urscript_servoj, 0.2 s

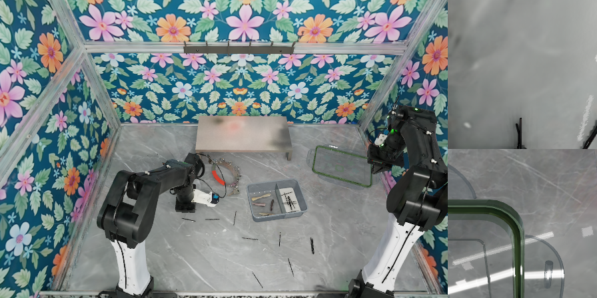R joints -21 123 120 -88 0 1, 384 -441 155, -3 1 -100, -34 -94 0, 1. L joints -19 109 66 -46 0 69, 311 199 13, 0 1 -100, -100 -2 0, 1. Camera -117 69 886, 63 0 -78, 0 -100 0
servoj([-0.3587, 2.1419, 2.0938, -1.5281, -0.0062, 0.0115]) # right
rq_move(252) # right
servoj([-0.3348, 1.9009, 1.1531, -0.8063, 0.0019, 1.2058]) # left
rq_move(253) # left

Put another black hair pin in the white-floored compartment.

rq_move(255) # right
servoj([-0.3343, 1.8969, 1.1519, -0.8175, 0.0048, 1.2055]) # left
rq_move(255) # left
